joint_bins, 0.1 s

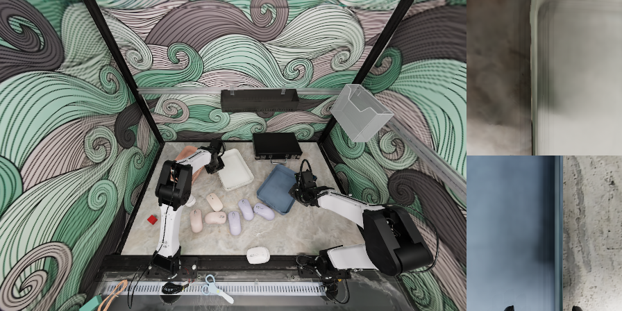R joints 13 86 38 -18 12 49, 308 -274 47, 45 -11 -89, -60 -77 -21, 36. L joints -18 128 97 -41 -1 -43, 475 156 41, 31 -8 -95, 38 -90 20, 37. Camera -60 56 796, 65 0 -76, 0 -100 0

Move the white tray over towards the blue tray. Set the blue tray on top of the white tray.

128 129 127 130 128 128 92 128 128 127 129 128 128 94
